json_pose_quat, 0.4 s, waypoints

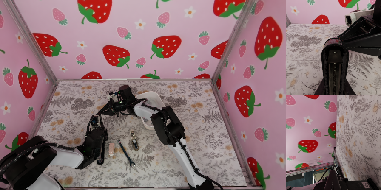R 397 169 120, -17 96 -24, -1 -25 -97, 0. L 333 171 90, 94 8 -33, 7 -100 -2, 26. Camera -121 -59 885, 64 0 -77, -1 -100 0
{"right": {"position": [0.397, 0.169, 0.120], "rotation": [0.612, -0.786, -0.049, 0.070], "gripper": 0.000}, "left": {"position": [0.333, 0.171, 0.090], "rotation": [0.030, -0.816, -0.025, -0.576], "gripper": 0.026}}

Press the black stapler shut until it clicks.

{"right": {"position": [0.401, 0.178, 0.121], "rotation": [0.619, -0.781, -0.055, 0.062]}, "left": {"position": [0.334, 0.172, 0.093], "rotation": [0.026, -0.814, -0.035, -0.579], "gripper": 0.009}}
